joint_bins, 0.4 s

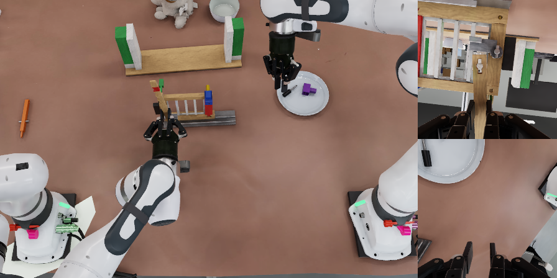R joints 21 14 11 -112 14 94 81, 341 -219 207, -56 -6 -82, -64 -59 48, 27. L joints 8 -76 -110 -150 27 152 41, 276 139 162, 100 3 -8, -4 99 -12, 18. Camera -298 -1 1232, 41 1 -91, -1 -100 -1

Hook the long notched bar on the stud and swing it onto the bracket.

129 118 129 115 123 143 120 77 131 122 116 132 131 120 128 1
